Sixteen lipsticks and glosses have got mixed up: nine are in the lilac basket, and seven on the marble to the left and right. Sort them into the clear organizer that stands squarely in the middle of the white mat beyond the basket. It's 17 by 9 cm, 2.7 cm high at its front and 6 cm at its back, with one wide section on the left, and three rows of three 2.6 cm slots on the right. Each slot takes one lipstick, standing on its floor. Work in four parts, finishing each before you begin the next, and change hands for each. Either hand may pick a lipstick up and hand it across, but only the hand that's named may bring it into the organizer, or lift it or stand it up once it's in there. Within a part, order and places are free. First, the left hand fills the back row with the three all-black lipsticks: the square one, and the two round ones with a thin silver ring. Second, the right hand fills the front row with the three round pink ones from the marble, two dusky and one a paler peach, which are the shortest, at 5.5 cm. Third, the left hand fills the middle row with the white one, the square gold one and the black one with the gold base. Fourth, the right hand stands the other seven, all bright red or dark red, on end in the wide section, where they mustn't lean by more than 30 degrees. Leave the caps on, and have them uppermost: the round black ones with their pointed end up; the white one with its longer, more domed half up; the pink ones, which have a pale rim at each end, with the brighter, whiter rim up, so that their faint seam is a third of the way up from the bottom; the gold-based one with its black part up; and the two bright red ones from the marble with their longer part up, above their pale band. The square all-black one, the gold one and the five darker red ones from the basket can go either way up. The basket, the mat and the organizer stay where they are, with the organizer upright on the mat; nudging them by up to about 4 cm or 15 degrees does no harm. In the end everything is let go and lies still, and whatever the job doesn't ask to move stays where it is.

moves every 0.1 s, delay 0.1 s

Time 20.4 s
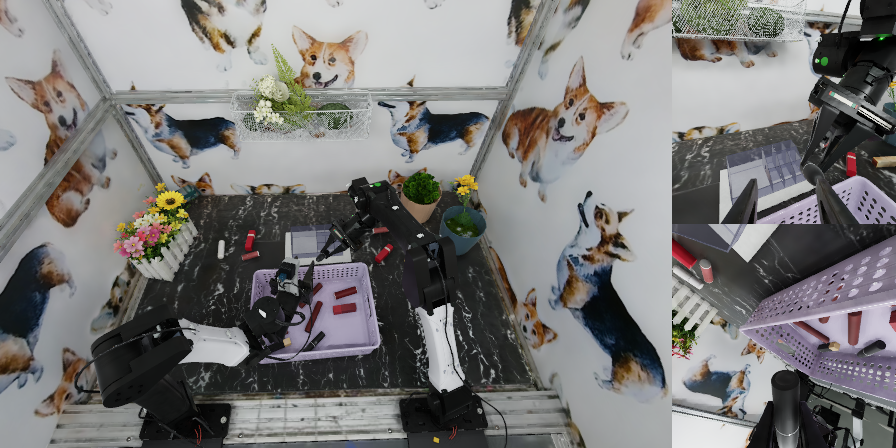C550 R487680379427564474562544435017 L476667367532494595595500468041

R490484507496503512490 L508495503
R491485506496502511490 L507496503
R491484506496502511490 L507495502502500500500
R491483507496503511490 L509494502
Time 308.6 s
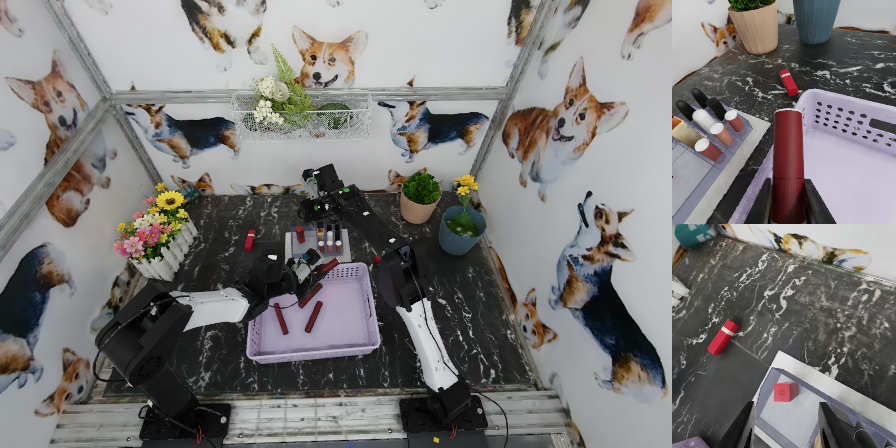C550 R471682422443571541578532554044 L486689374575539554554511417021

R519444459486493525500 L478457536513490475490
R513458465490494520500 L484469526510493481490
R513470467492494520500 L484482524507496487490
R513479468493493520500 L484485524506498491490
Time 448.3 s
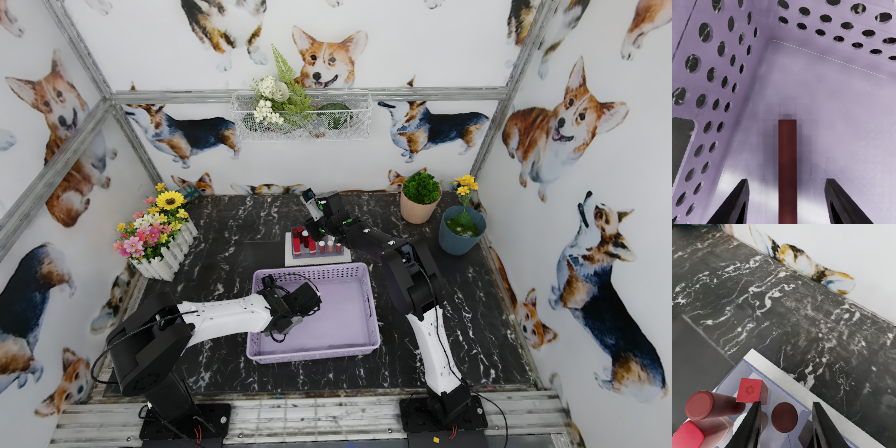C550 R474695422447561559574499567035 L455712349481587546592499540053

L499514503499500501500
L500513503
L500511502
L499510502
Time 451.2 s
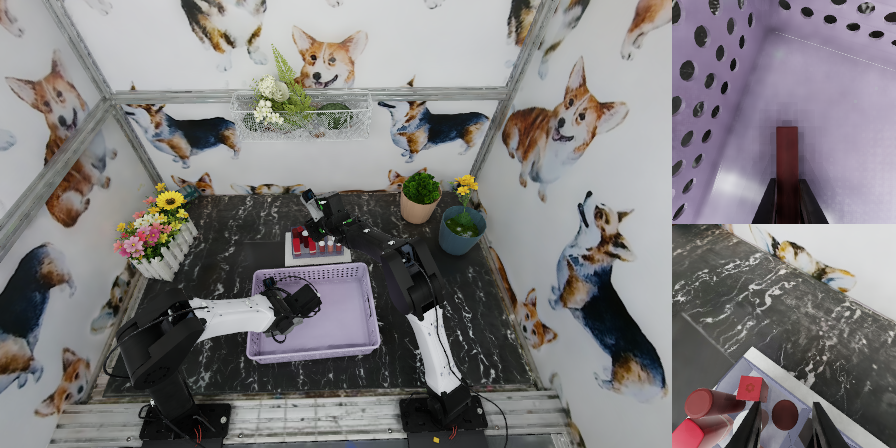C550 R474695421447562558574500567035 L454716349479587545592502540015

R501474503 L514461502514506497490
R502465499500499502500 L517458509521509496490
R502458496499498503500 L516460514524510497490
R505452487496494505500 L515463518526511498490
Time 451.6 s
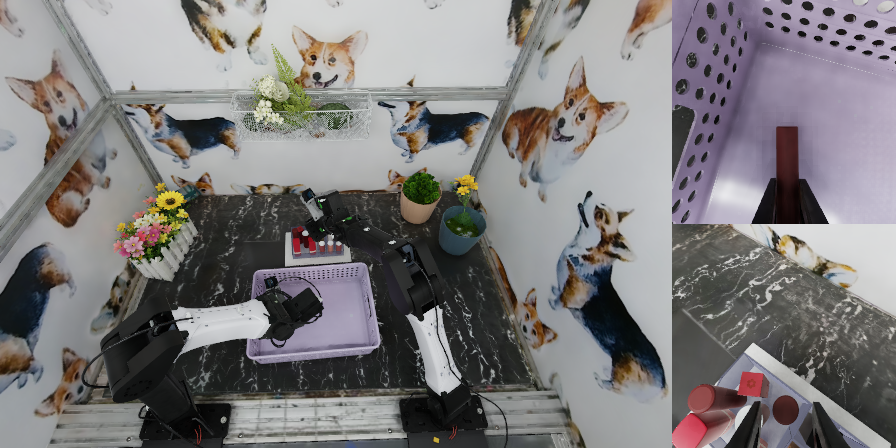C550 R475695421448564556574501567035 L457709347484583553594497534015

R506445478494491506500 L518464521527511498490
R509440471493489508500 L521463525529511496490
R509440467492487508500 L524461527530511495490
R509447462491486509500 L525460528531512494490
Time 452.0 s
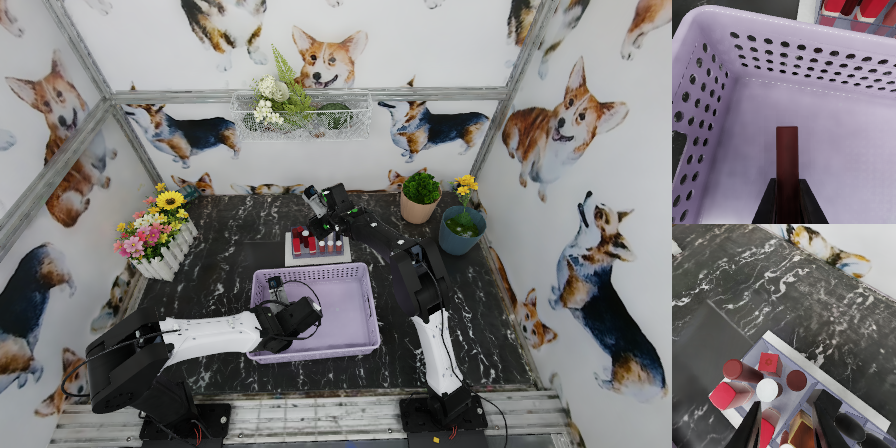C550 R477688415444568546569509571035 L460704351491571570598492521015

R509455458490485508500 L528458529531512494490
R510463455489485508500 L529457530531512493490
R511467452488485507500 L531455531532512492490
R511472450487485507500 L531456530532512492490
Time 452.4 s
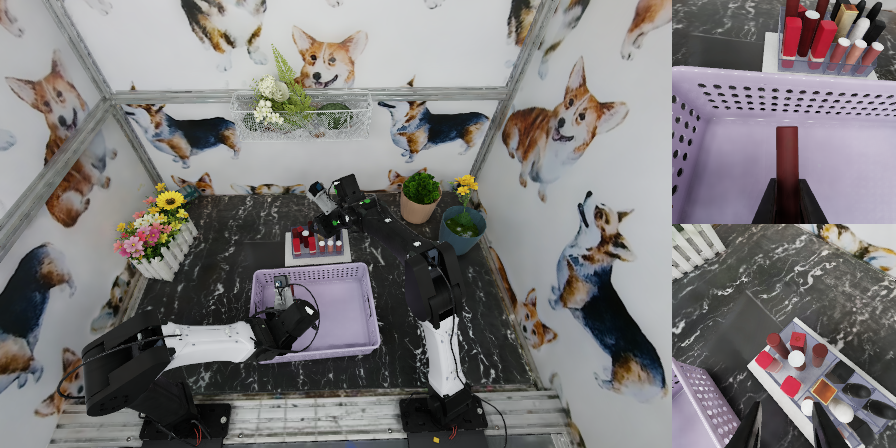C550 R480680405435570531560521577035 L465699357503554584599488504015

R512475449487485507500 L530459530531512492490
R512476449487486507500 L528458528530511492490
R511476453489487507500 L525456526529510490490
R509476460491489507500 L523456521525510490490
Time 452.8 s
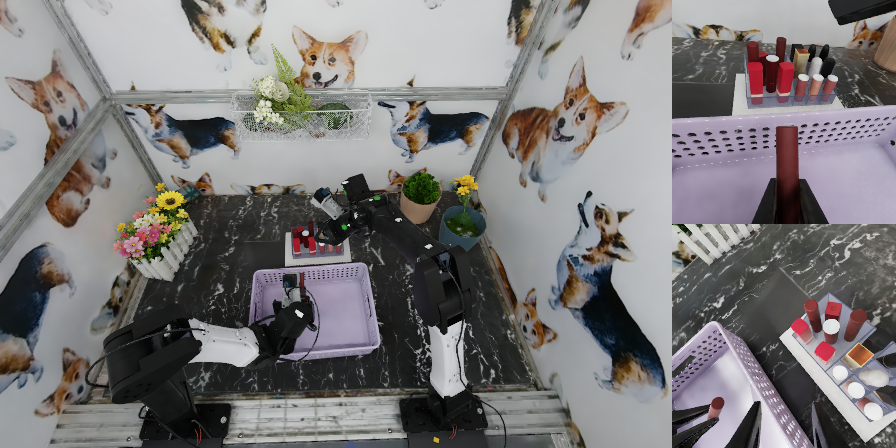C550 R484678393430570513550534580035 L472696363514534593599489489015

R507476466493490507500 L521458517522509490490
R506477470494492506500 L518460514520508490490
R506477473495493506500 L516465511517507491490
R505477476496494506500 L513469508515506492490
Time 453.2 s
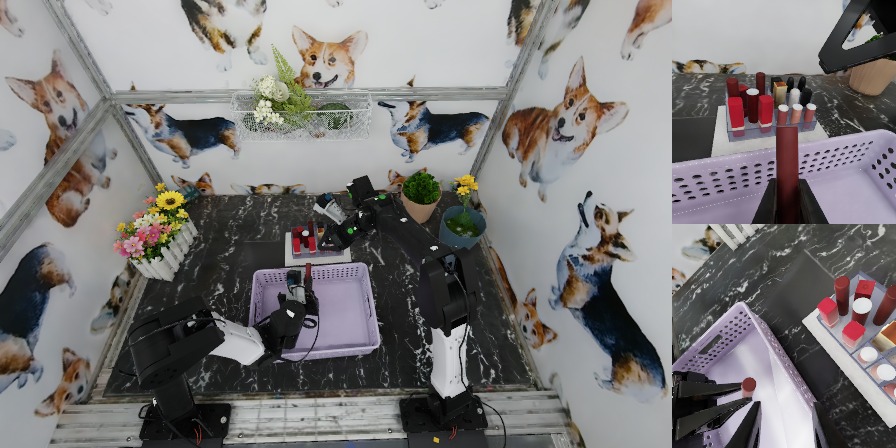C550 R486677385428569502543542580035 L476691368522518596597489480015

R504477481498495506500 L510471506512505493490
R504477482498495505500 L509473506511504493490
R504478483498496505500 L509474506511504493490
R504477482498496505500 L509477506511504494490
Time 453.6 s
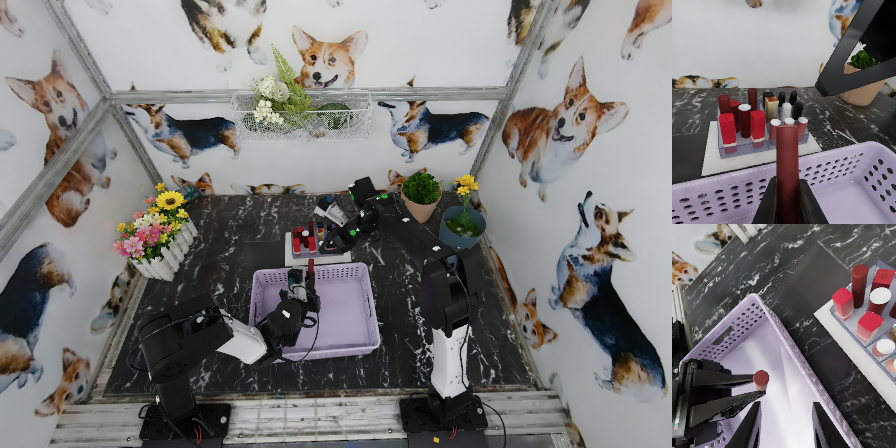C550 R486676382427568497540546580035 L478688369526511596596489476015

R504475483498496506500 L509476506511504494490
R504475486499497505500 L508475505510504493490
R503476489500497505500 L507475504508503493490
R502476491501498505500 L506476504507502493490
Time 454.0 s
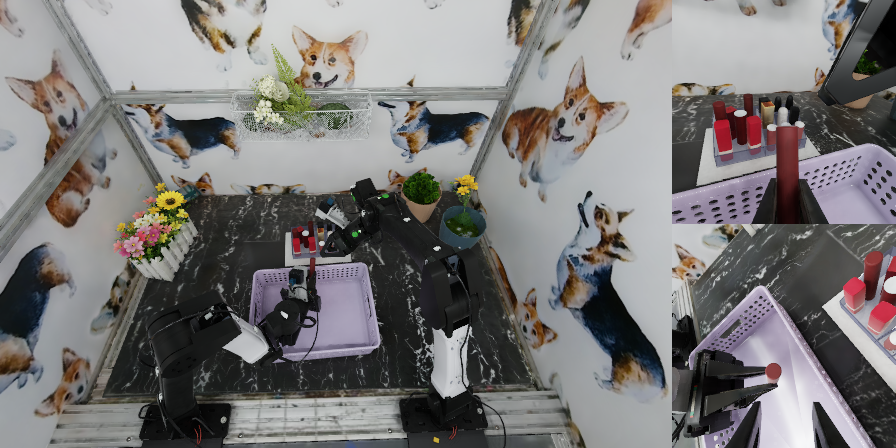C550 R487676379427568492537549579035 L479688370528507596596490473015

R501476493502498505500 L506478503506502493490
R500475495503499505500 L505479503506502493490
R500475495503499505500 L505479503506501493490
R500477496503499505500 L505481503505501494490
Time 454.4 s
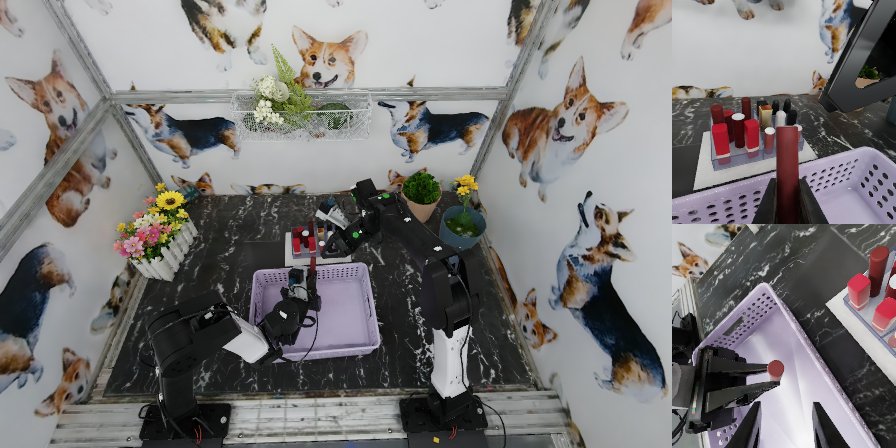C550 R488675378427567491536550579035 L479687371529505596595489471015

R500484497502499504500 L504485502504501496490
R500493499 L502492501502501498490
L500496500
R500504500
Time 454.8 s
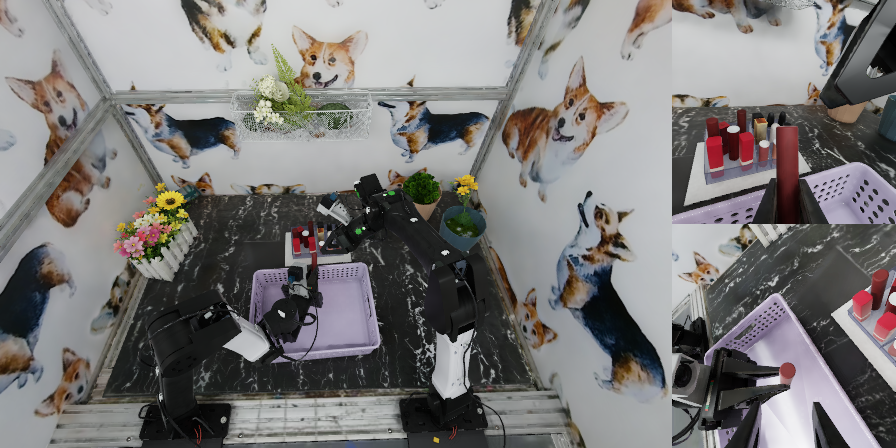C550 R488669377424564492533549580035 L480683371530500595594487470015

R500504501
R500504501
R500504501
R500504501
R500504501
R500503501
R500503501
R500503501
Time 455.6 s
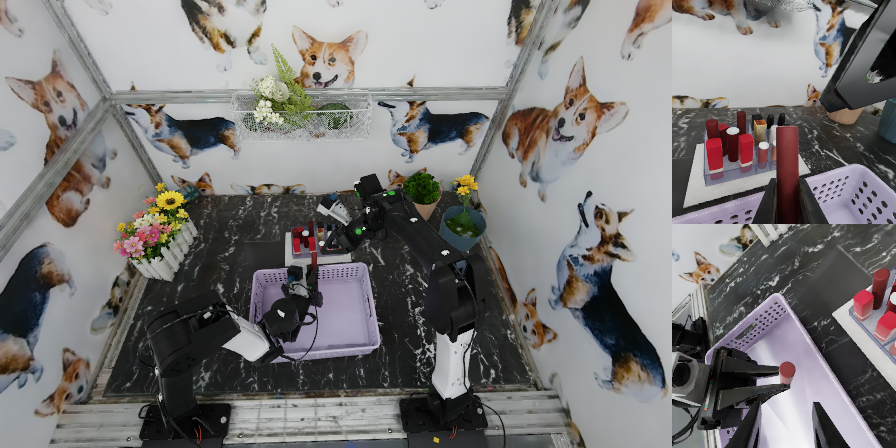C550 R488669377424564492533549580035 L480682371530500595594486470015

R500503501 L500502500
R500503501 L500502500
R500503501
R500503501
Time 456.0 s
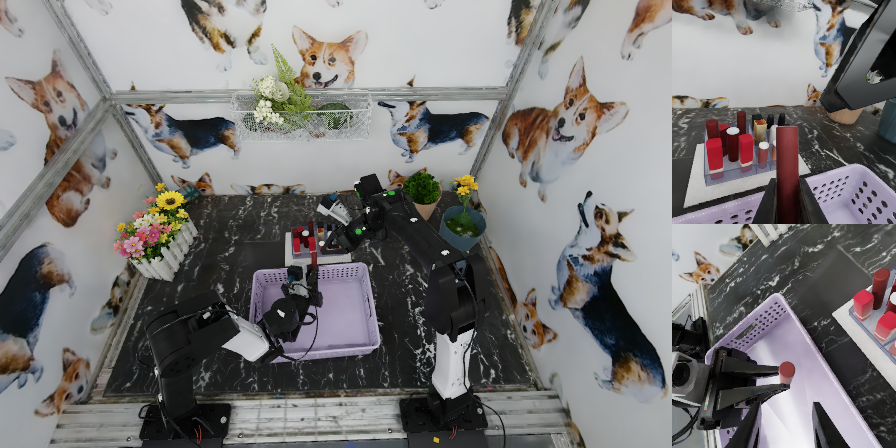C550 R488669377424564492533550580035 L480682371530500595594486470015

R500503501
hold
hold
hold
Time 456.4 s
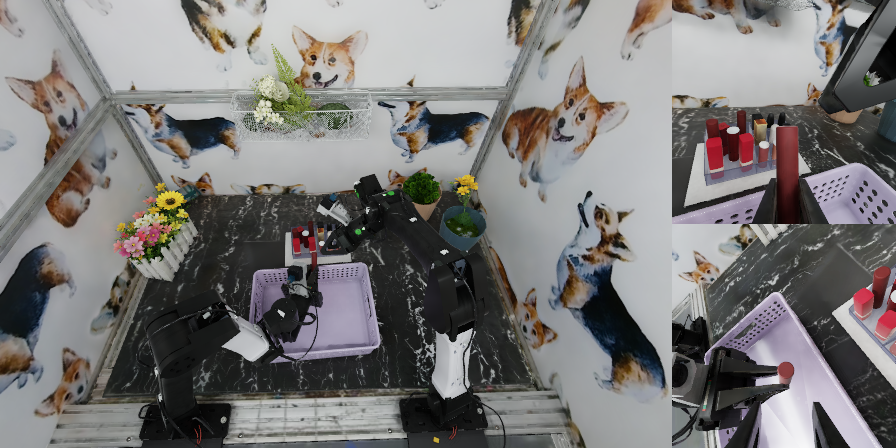C550 R488669377424564492533550580035 L480682371530500595594487470015

hold
R497502500
R494504499
R490508499
R488511499
R486514497
R486514498
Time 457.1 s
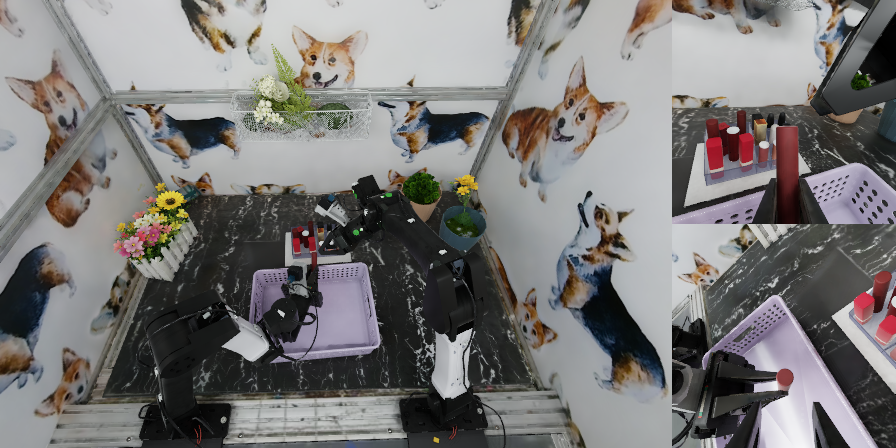C550 R486670377423564492533549581035 L480682371530500595594487470015

R490511499
R492510500
R492509500
R493509499
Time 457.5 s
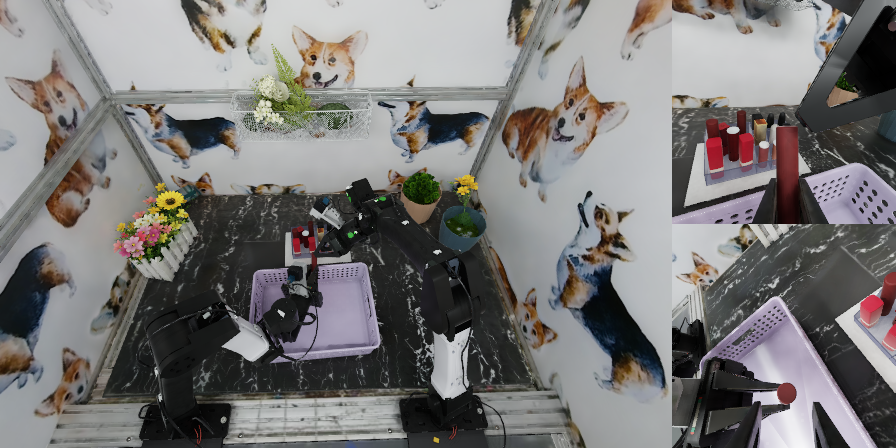C550 R483673377423564492533549581035 L480682371530500595594487470015

R493509498
R494510498
R494510498
R494509498
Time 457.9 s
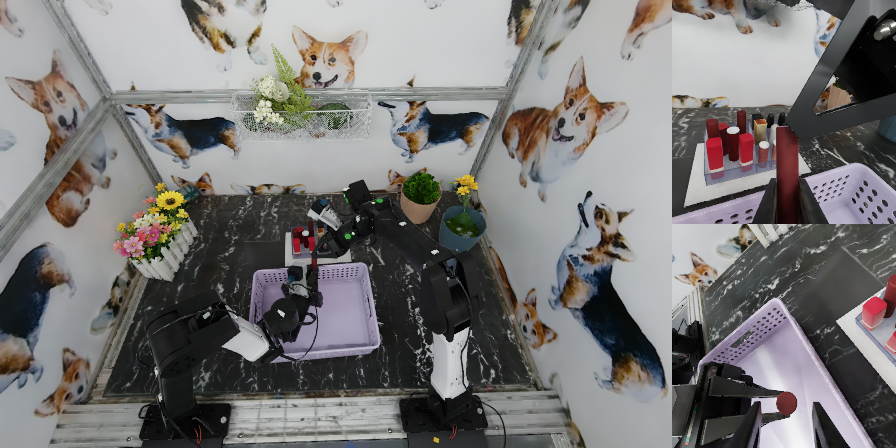C550 R481674377423563492533549581035 L480682371530500595594487470015

R495508498
R496507498
R497506498
R498506498
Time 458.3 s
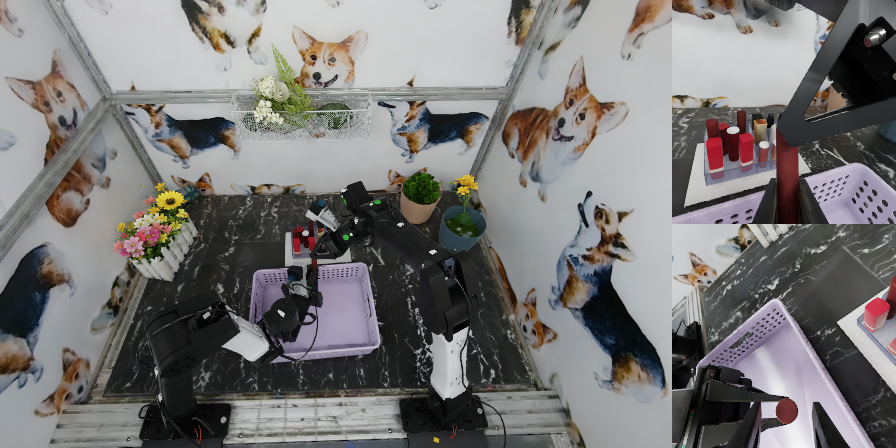C550 R480675377423563492533549581035 L480682371530500595594487470015

R498506498
R498506498
R499505498
R499503499
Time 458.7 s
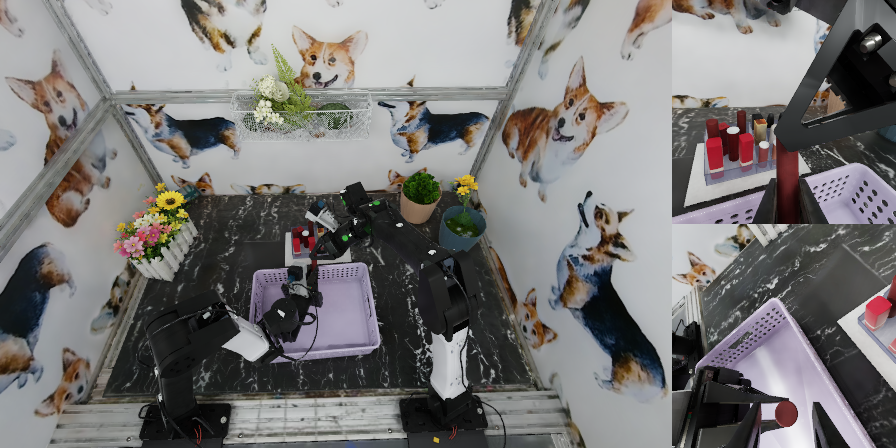C550 R480675377423564492533549580035 L480682371530500595594487470015

hold
hold
R500500500500500500472
R500500499500500501472
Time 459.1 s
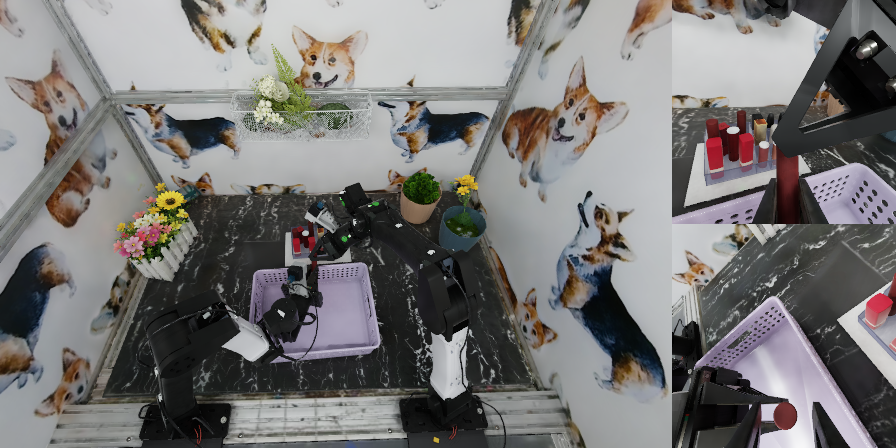C550 R480676377424565492534550580028 L480682371530500595594487470015

R500500499500500501487
R500500499500500500494
R500498499500500500494 L500498500
R500498499500500500494 L500498500
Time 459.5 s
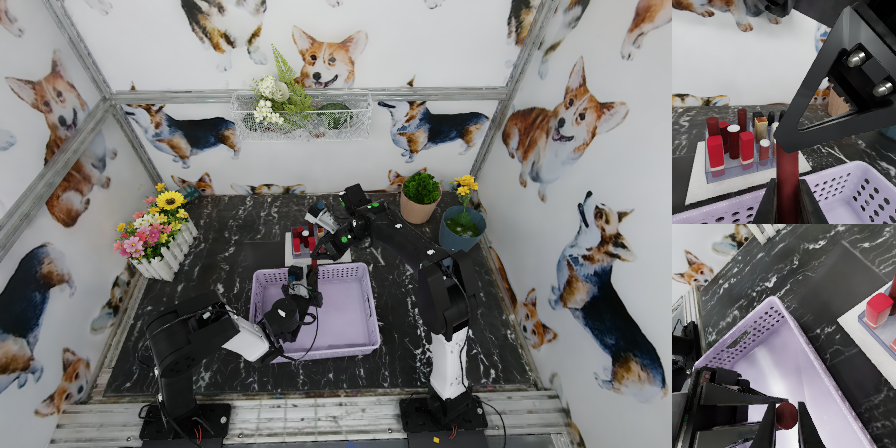C550 R480677377424564492534550580015 L480683371530501595595487470015

R500498499 L500498500
R500498499 L500498500
R500498499 L500498500
R500498499 L500498500
R500498500 L500498500
L500498500
L500498500
L500498500
L500498500
L500498500
L500498500
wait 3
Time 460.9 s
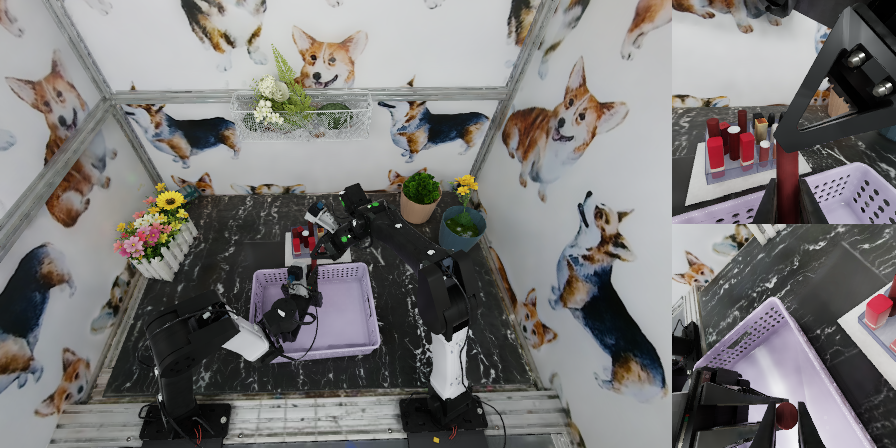C550 R479676377424564493534549580015 L480683371530500595595487470015

hold
L500500500500500499518
L500500500500500499518
L500500500500500500514
L500508500498500503500
L501511500497500504500
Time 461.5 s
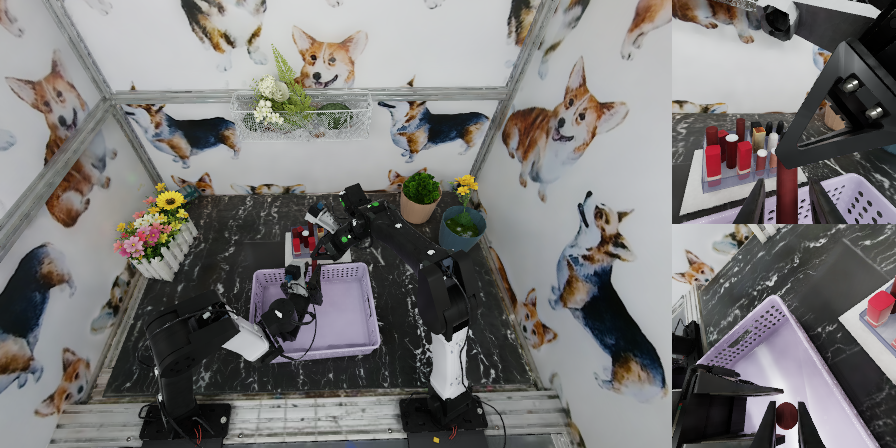C550 R480677376424565492534550579015 L480680371530496595594484470031

L501512500497500504500
L501511500497500504500
L500510500497500504500
L500508496498500503500
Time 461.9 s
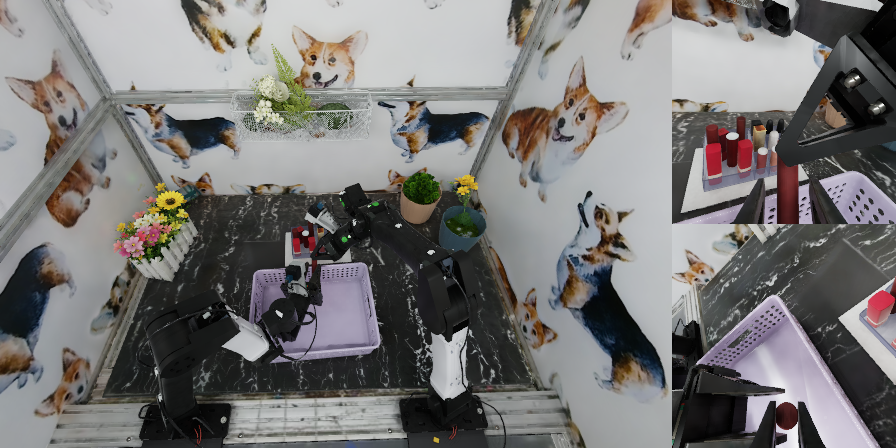C550 R480677376424565492534550579015 L480680371530497595594484470031

L500504492
L497500485
L493497480
L492492480
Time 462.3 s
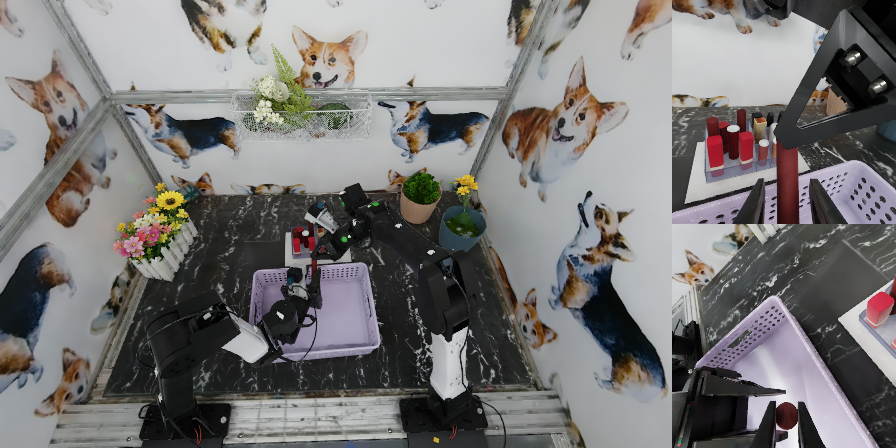C550 R480676376424565492534550580015 L480683369531501595594487469031

L491486483
R499493504504499500490 L492487490502498498500
R498486508508499500490 L493492494
R493479519514498500490 L495494497
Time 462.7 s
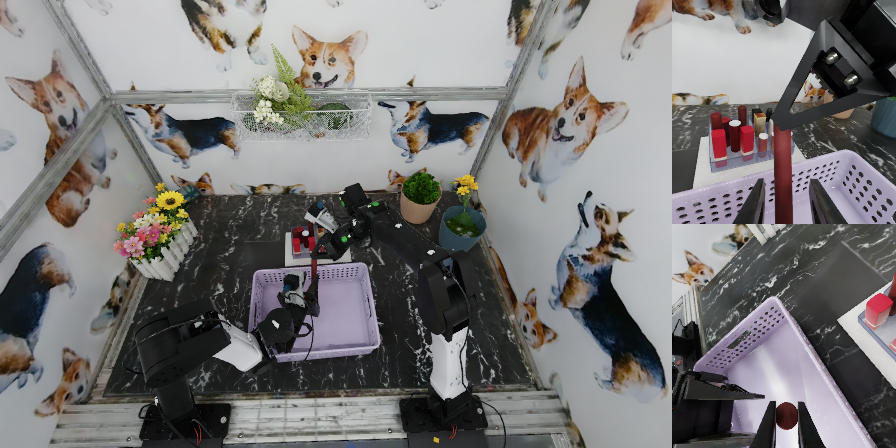C550 R480676377424565493534549580015 L479682365532501595594487469031

R490474528518498500490 L496494498
R486476536520497499490 L497493498
R486486539519498498490 L497493498
R490499531514498496490 L497494498
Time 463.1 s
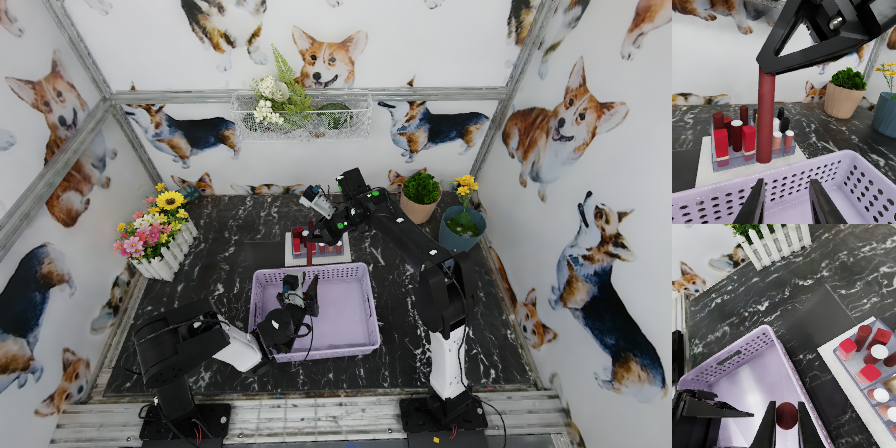C550 R477666384423563503532535588015 L478682365531501595594487469031

R491503532514499496490 L498496499
R490500533515499497490
R489498532515499497490
R490502530514499498490
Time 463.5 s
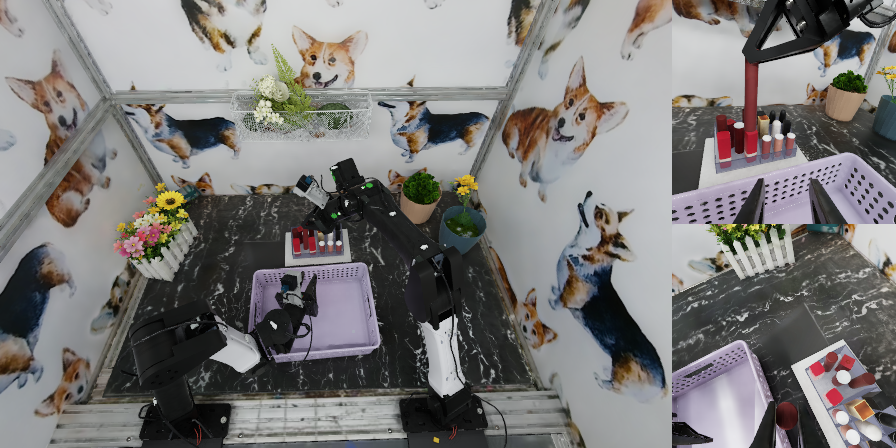C550 R473664395424564513532519593015 L477681364530500595595487470031

R491506526513499498490
R492509524512499498490
R493508522511499498490
R493505520510500499490
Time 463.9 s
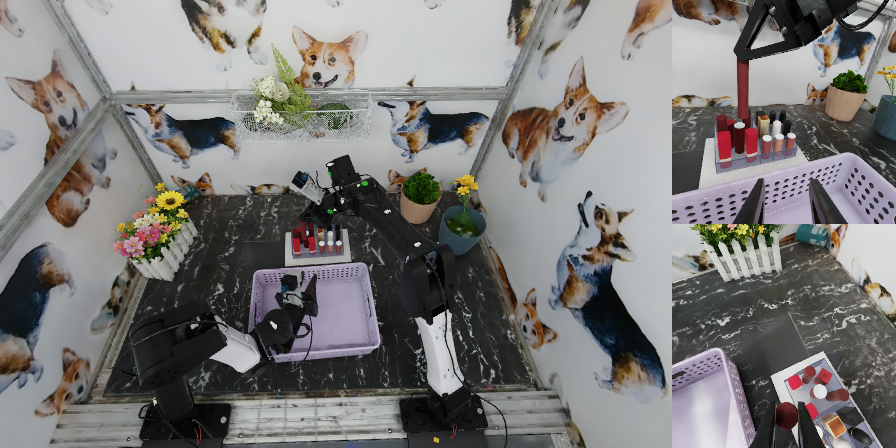C550 R471665402425563520531508595015 L477681364530500595595487470031

R494503516508500500490
R495504512506500500490
R496508509504499500490
R496512507
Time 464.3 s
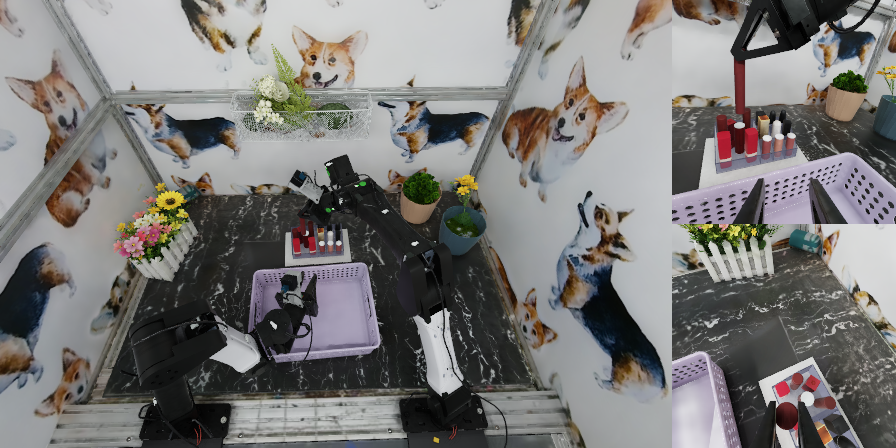C550 R470664405425562524531502595015 L477681364530500595595487470031

R497515505
R497518504
R498517503
R498512504
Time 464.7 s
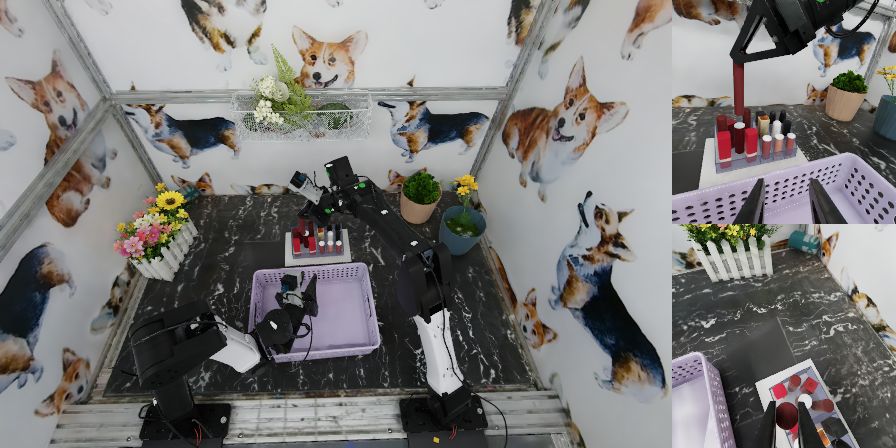C550 R469666406425562524531501595015 L477681364530500595595487470031

R498509504
R498509503
R498509503
R498509503
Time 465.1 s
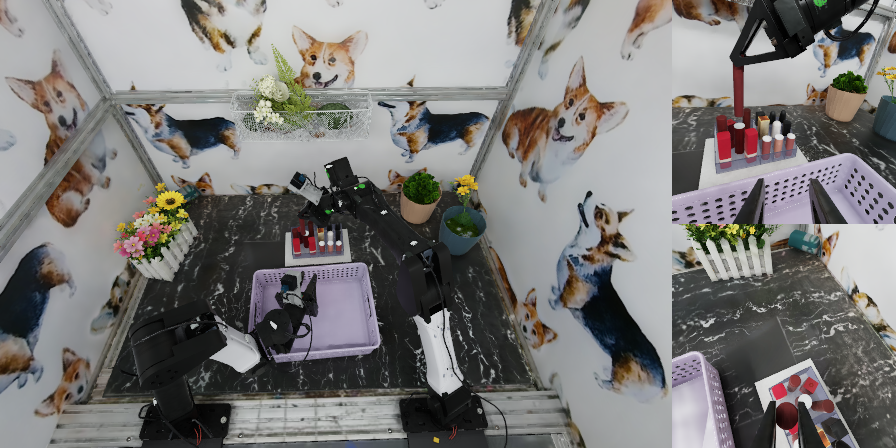C550 R469666406425561524531500595015 L477680364530500595594487470031

R498509503
R499509502
R499506501
hold
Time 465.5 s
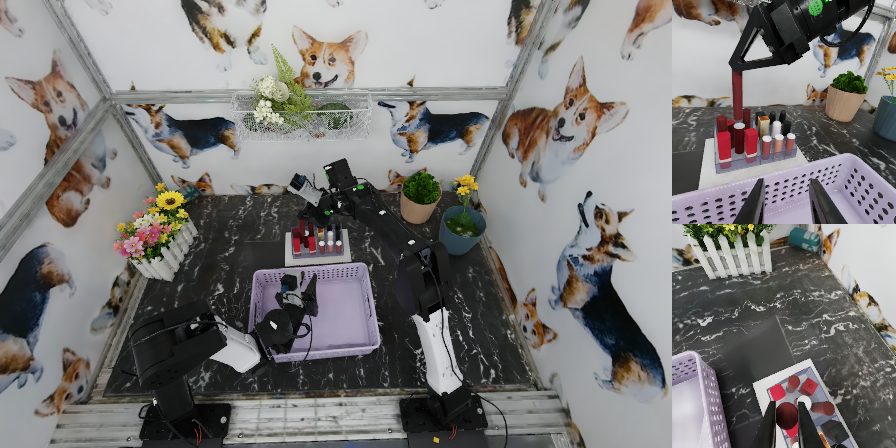C550 R469669406425562524531500595015 L477680364530500595594487470031

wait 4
R500500499
R500502499501500501490
R500504499
R500502499
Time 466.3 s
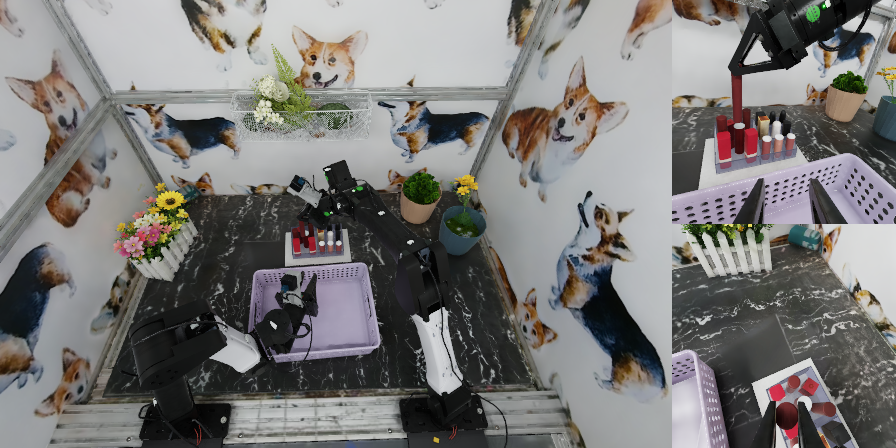C550 R469671406425562524530500595015 L477680364530500595594487470031

R500496500
R500495500503500501490
R500498499
R500498498
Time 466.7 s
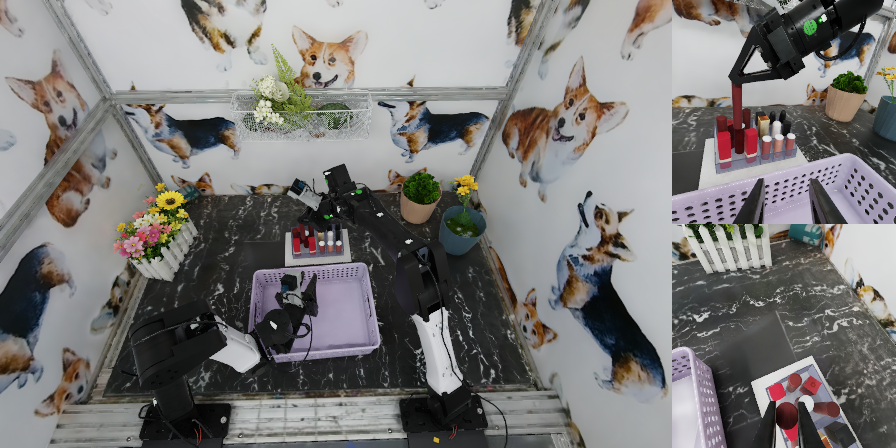C550 R469674407425562524530500595015 L477680364530500595594487470031

R500496499
R500496499
R501496499
R501497499
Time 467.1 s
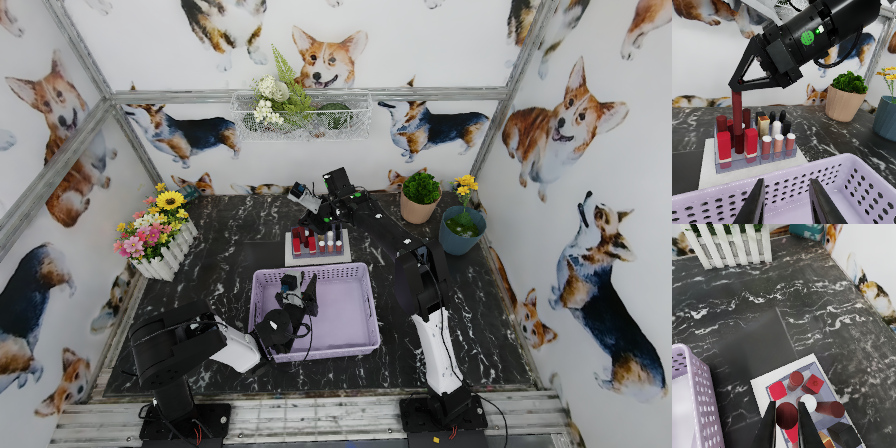C550 R469676406426563523530501595015 L477680364530500595594487470031

R501497499
R501496500502500502490
R501493500503500502490
R500493500503500502490
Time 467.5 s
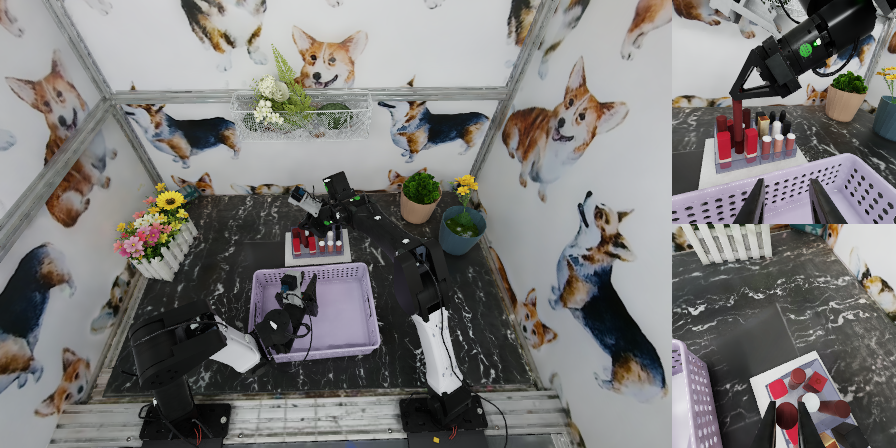C550 R469679406426563523530501595015 L477680364530500595594487470031

R501494500
R501493500
R501494499
R501495500
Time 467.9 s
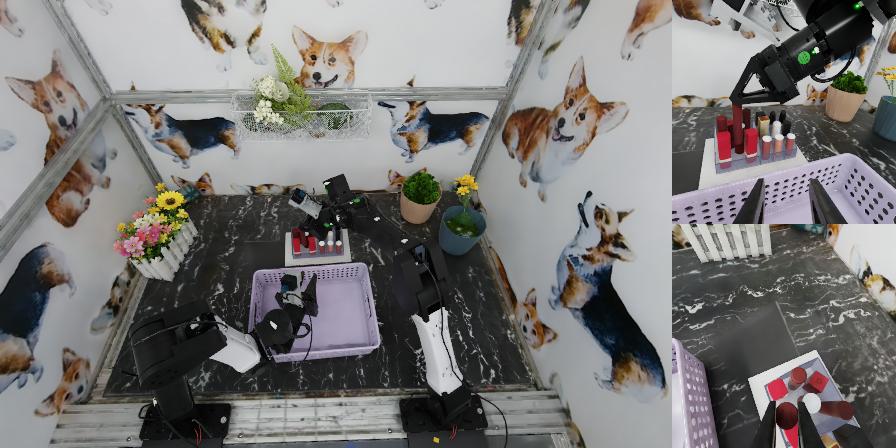C550 R469681406426563523530500595015 L477680364530500595594487470031

R501495499
R501495500
R500496500
R501496500
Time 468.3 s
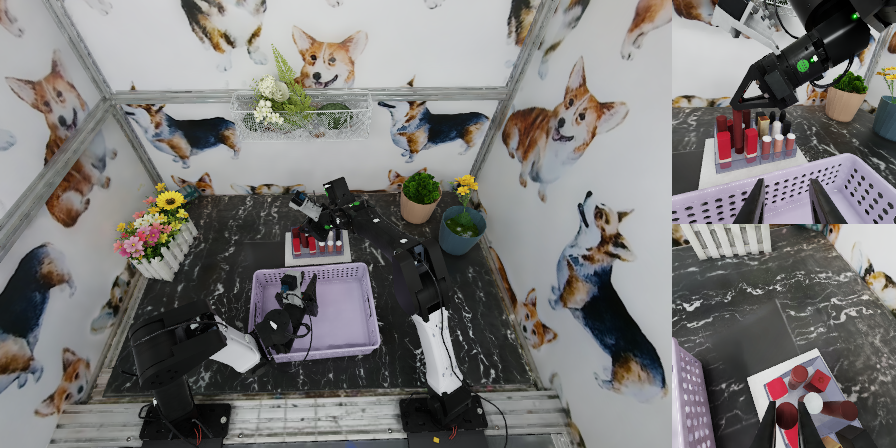C550 R469683406426563523530500595015 L477680364530500595594487470031

R501496500
R500497500
R500497500
R501499500
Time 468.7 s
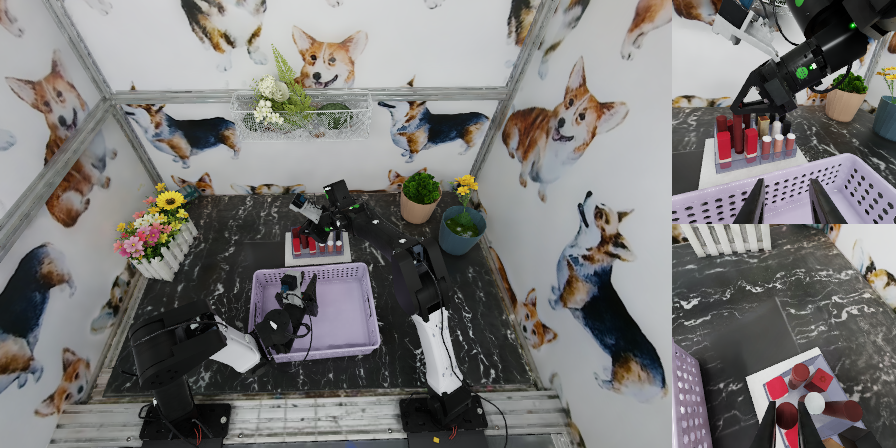C550 R469686406425562524530500595015 L477680364530500595594487470031

R501500500
R501501500
R500500501
R500502501
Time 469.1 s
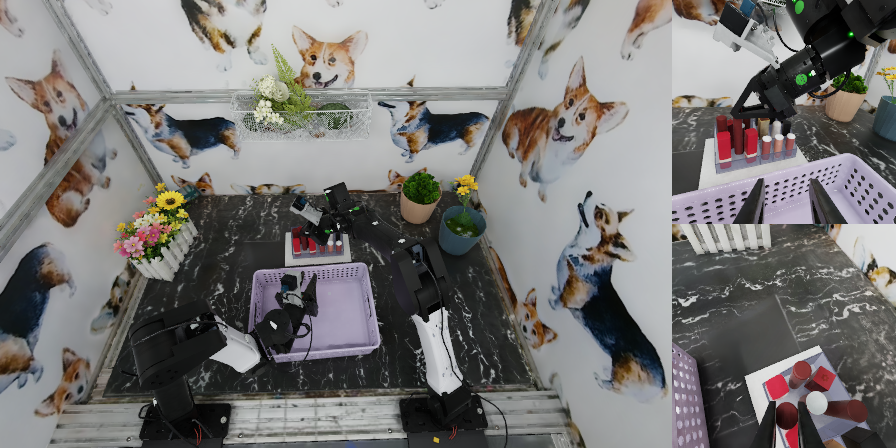C550 R469688406425562524530500595015 L477680364530500595594487470031

R501503500
R501506500
R501506500
R500505501
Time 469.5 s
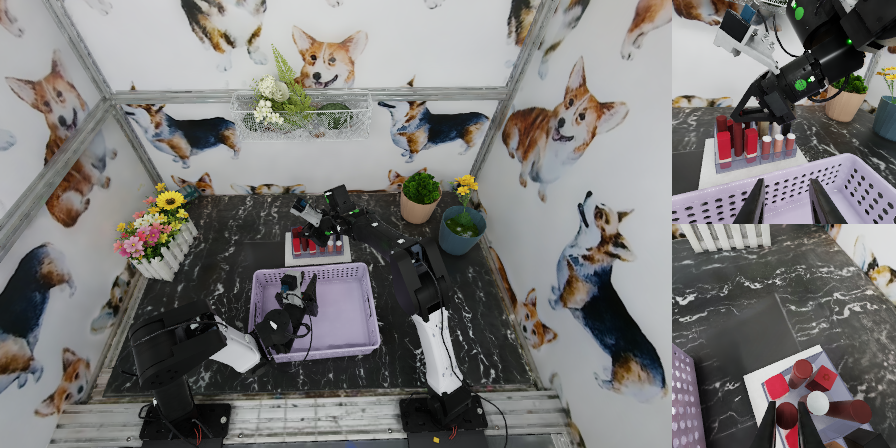C550 R469689406425562524530499595015 L477680364530500595594487470031

R500507501
R500509501
R501510500
R501511500
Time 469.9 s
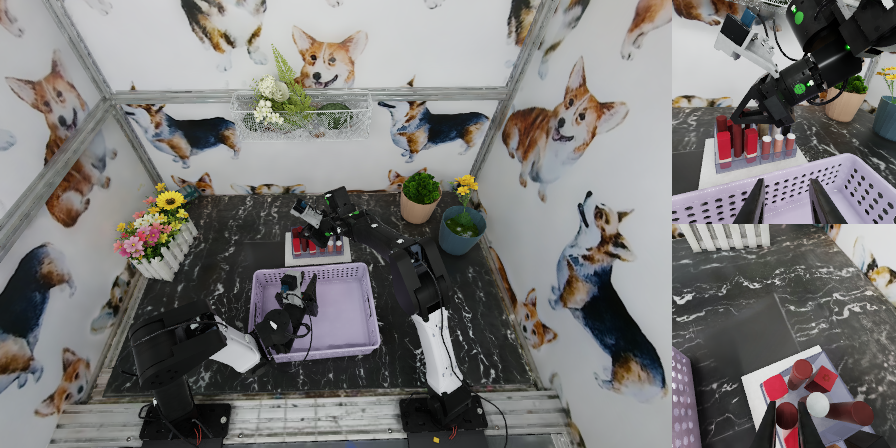C550 R469691406425561525530498595015 L477680364530500595594487470031

R501510500
R500509501
R501509500
R501508500
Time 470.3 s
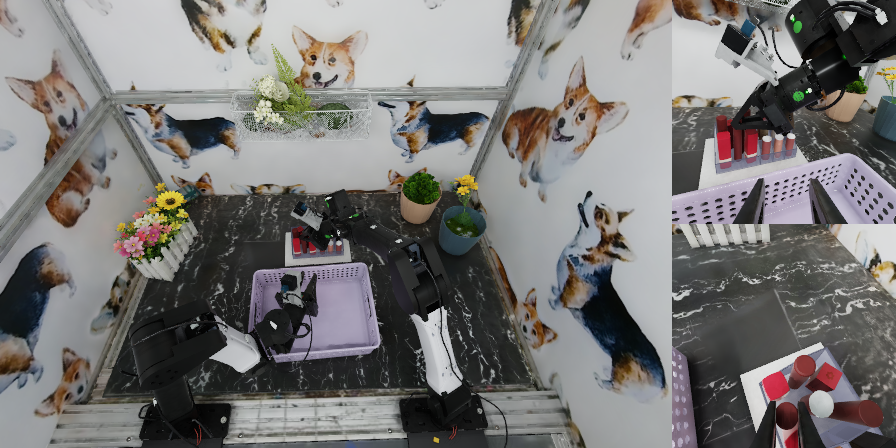C550 R469693406425561525530499595015 L477680364530500595594487470031

R501507500
R501505501
R501504500
R501503500
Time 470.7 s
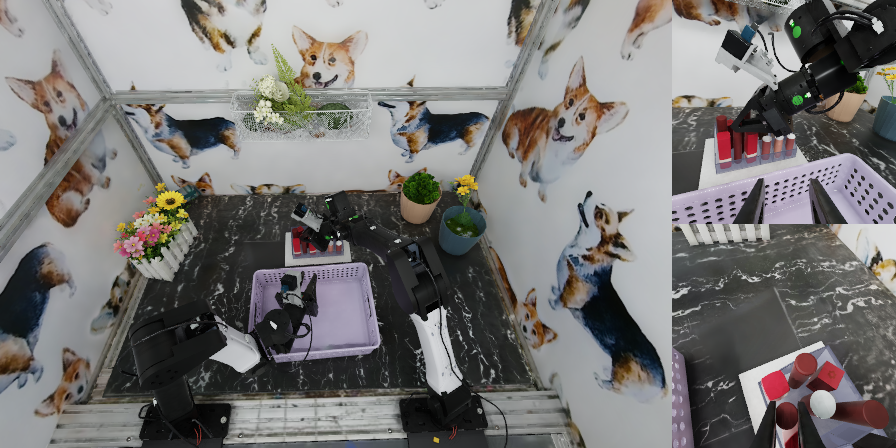C550 R469694406425561525530498595015 L477680364530500595594487470031

R501503500
R501502500
R501502500
hold
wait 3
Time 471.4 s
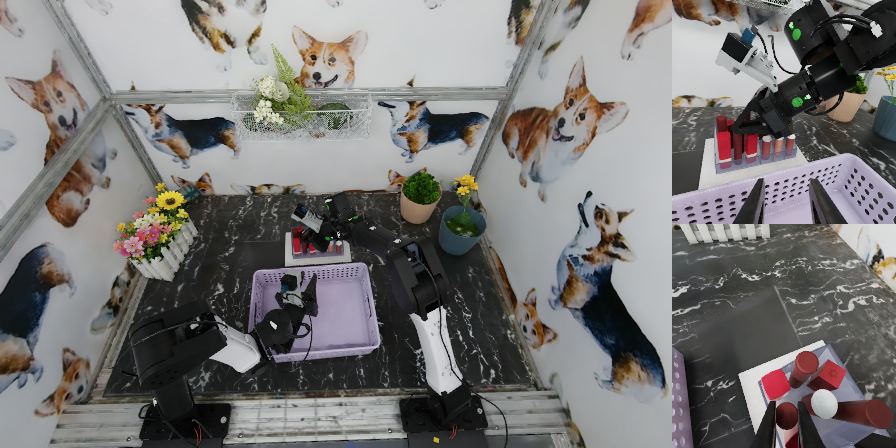C550 R469695406425561525530499595015 L477680364530499595594487470031

R500500500500500500520
R500500500500500500520
R500500500500500500515
hold
hold
